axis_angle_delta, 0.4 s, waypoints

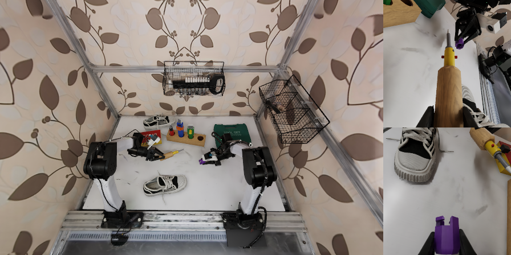R 299 -116 77, -6 84 -54, 93 24 27, 27. L 318 128 105, -8 -94 -32, -72 -17 68, 30. Camera -123 -57 912, 63 1 -77, 1 -100 -1

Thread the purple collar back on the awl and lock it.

right position: 5.3 2.8 3.3; rotation: 0.15 -0.96 0.25 23.5; gripper: 0.0
left position: -1.3 0.1 -0.2; rotation: -0.12 0.95 -0.30 3.7; gripper: 0.0
